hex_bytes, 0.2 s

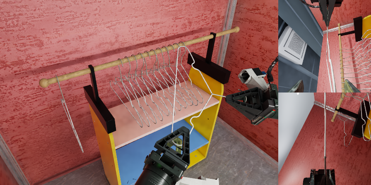R 217 315 409, -98 -16 13, -10 92 38, 2. L 76 330 301, 56 -25 79, -11 92 37, 56. Camera 952, -2 57 82, 100 3 0

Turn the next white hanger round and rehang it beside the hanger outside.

80C8516CC7CA801619FFF7F081D6AB7F37F38013F5
